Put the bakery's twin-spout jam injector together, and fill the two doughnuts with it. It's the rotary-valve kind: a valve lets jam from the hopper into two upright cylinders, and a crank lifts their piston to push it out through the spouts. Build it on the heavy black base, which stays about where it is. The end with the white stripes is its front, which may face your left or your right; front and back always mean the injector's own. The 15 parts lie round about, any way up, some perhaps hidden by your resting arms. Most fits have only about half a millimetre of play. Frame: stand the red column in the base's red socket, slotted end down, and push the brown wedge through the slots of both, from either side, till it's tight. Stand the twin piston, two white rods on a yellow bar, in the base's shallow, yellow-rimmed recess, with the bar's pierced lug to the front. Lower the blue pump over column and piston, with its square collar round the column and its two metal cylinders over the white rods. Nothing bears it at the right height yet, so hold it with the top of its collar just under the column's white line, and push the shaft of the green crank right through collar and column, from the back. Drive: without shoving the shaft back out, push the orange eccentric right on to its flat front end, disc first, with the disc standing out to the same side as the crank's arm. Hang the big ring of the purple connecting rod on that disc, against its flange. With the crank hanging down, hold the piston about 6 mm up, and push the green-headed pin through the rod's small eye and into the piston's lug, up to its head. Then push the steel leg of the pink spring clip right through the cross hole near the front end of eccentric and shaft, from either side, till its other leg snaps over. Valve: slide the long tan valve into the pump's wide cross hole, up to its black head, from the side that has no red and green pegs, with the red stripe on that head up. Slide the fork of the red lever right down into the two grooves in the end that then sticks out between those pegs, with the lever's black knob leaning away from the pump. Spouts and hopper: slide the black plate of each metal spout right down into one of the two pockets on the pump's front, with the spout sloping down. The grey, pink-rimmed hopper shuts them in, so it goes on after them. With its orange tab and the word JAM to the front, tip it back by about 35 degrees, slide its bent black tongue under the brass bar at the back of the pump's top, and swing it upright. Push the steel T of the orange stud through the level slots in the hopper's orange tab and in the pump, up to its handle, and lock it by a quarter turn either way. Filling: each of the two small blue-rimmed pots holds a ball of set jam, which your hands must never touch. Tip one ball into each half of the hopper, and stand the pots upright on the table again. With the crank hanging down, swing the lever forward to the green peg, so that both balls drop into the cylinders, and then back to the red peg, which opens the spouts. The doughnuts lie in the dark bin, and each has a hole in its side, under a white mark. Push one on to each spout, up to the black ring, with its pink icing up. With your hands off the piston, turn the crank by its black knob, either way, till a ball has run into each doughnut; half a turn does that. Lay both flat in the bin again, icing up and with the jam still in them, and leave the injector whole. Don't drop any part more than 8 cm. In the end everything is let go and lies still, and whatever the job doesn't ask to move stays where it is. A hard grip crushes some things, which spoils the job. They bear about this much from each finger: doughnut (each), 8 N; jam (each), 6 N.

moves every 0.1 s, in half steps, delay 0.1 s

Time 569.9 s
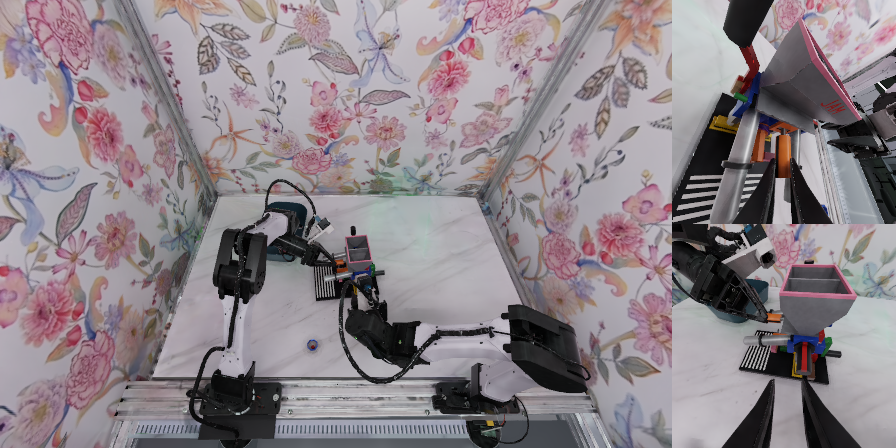C551 R517689343478541589597500524027 L501693368590534472503431427015

hold
hold
hold
hold
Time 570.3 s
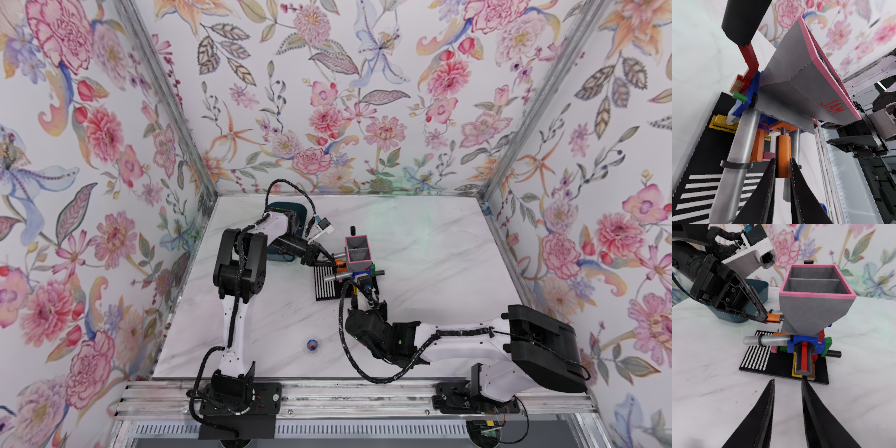C551 R517689343478541589597500524027 L501693368589535471504431428015

L504498499
L509498498
L509498498
L506500501
L506500501
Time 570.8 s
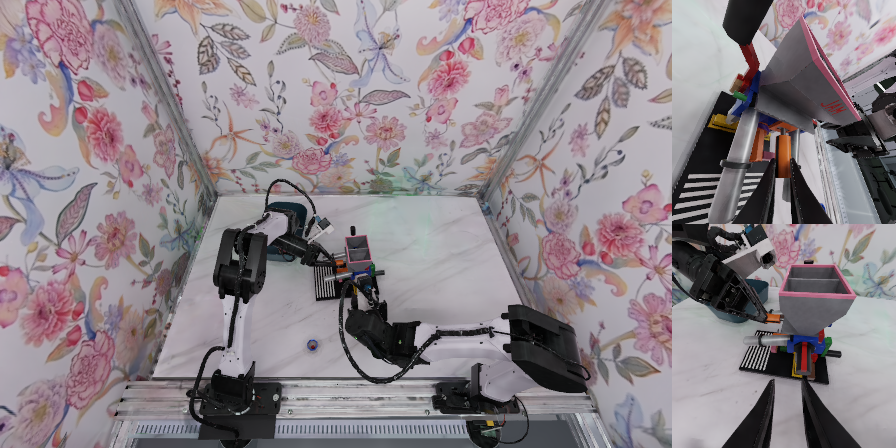C551 R517689343478541589597500524027 L501693367589534471504430429015

L506498501
L506500501
L506498501
L506500501
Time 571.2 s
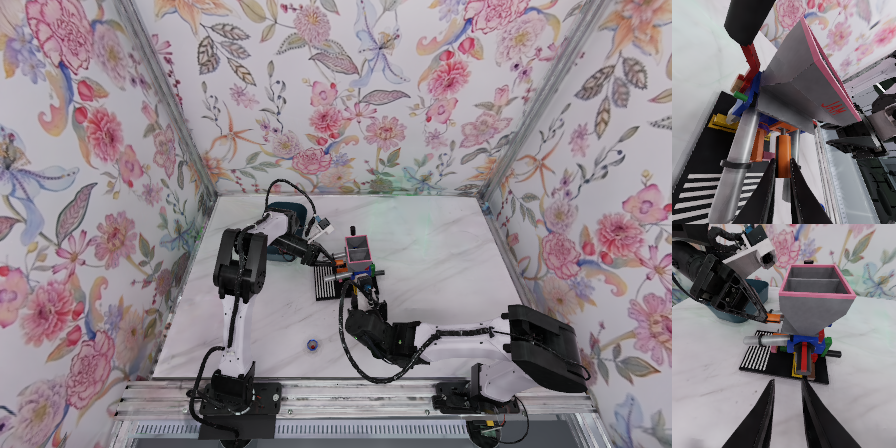C551 R517689343478541589597500524027 L501693368589534471504430429015

L506500501
L504500499
L503500500506502501490
L503500500506502501490
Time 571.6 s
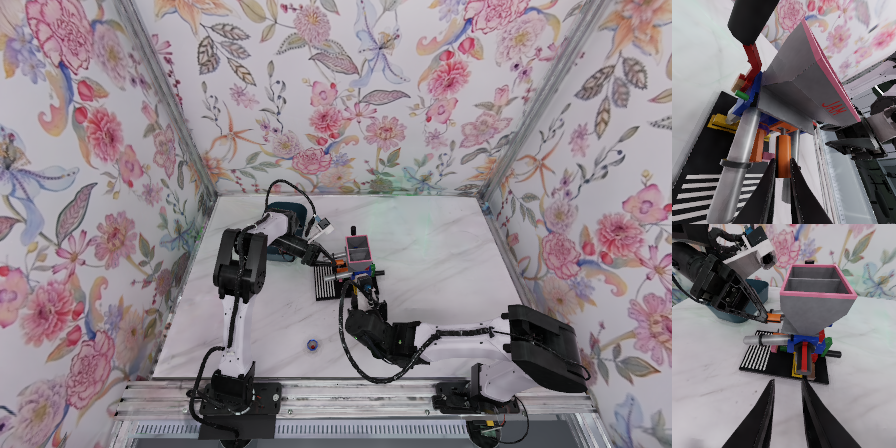C551 R517689343478541589597500524027 L501693368590534472504429430015

L503500500506502501490
L497500500
L492500499
L492500499
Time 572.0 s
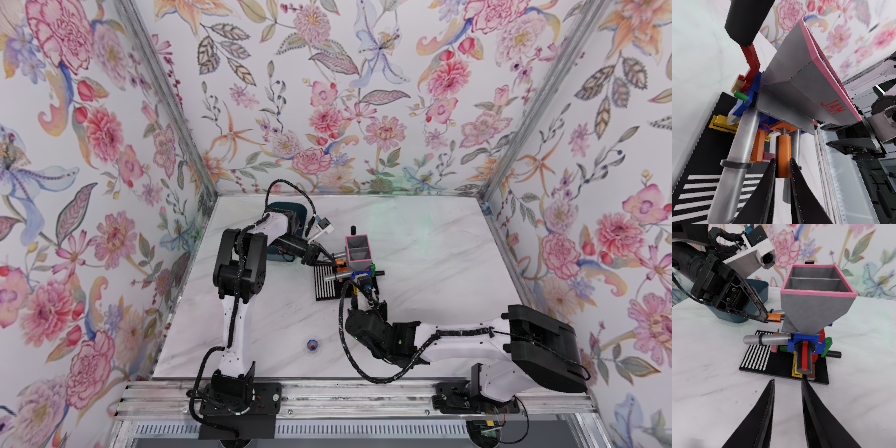C551 R517689343478541589597500524027 L501693368590534472504430429015

L492500499
L493500500
L493500500
L493500500
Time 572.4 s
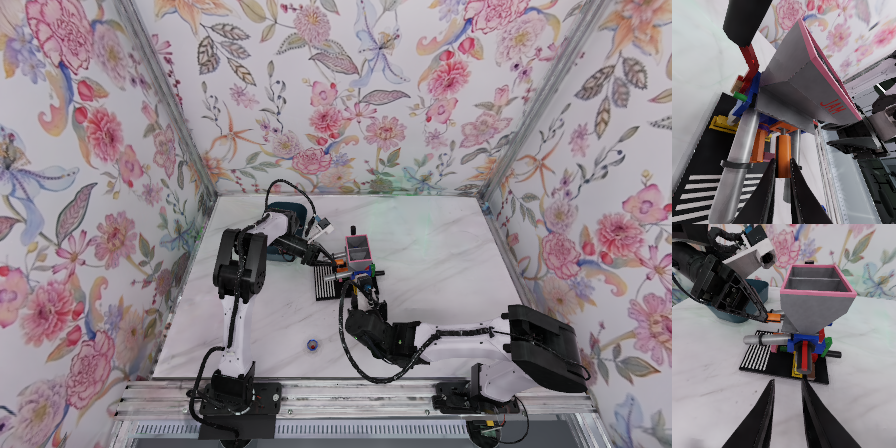C551 R517689343478541589597500524027 L501693368590534472504430428015

L493500500
L493500500
L494500499
L496498498
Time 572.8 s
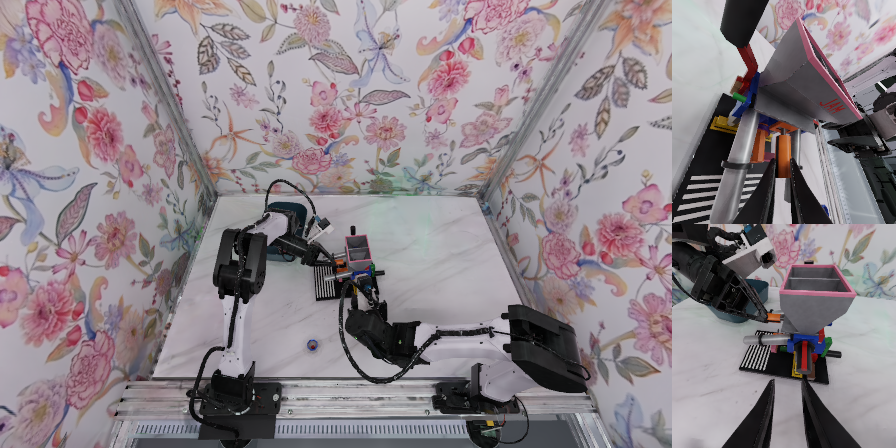C551 R517689343478541589597500524027 L501693368590534472503432427015

hold
hold
hold
hold
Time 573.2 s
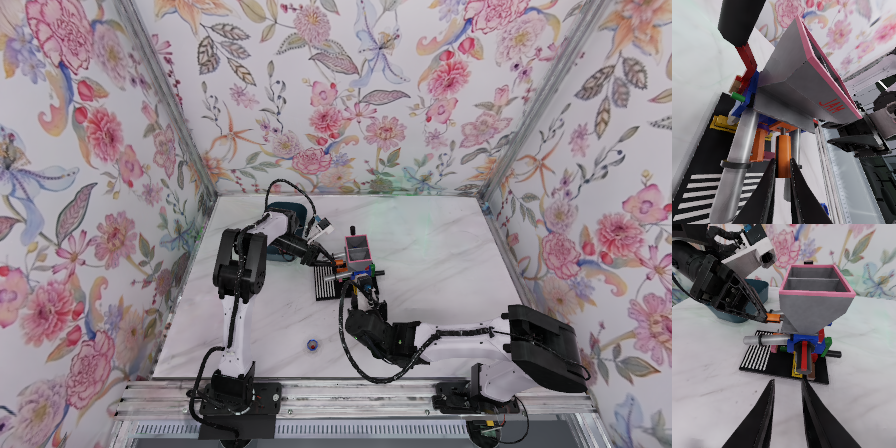C551 R517689343478541589597500524027 L500693368589535472504432427015

hold
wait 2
L500500503
L498500504497498500490
hold
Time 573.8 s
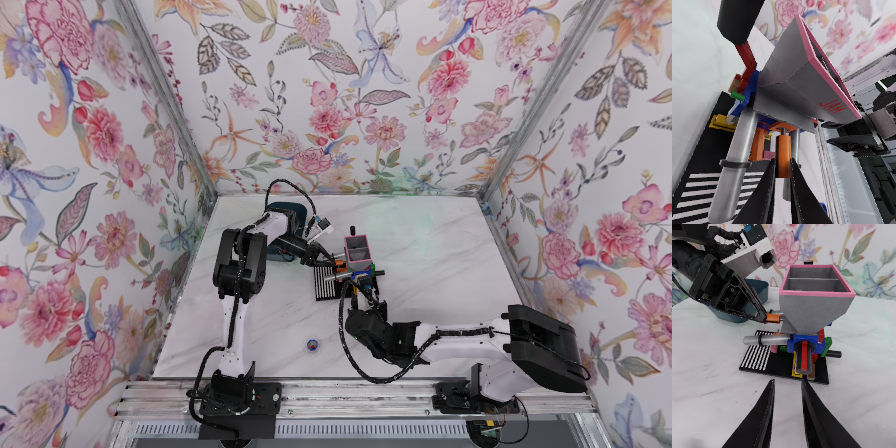C551 R517689343478541589597500524027 L500693367589535471504431428015

hold
hold
L501500504
L501500504
L501500504
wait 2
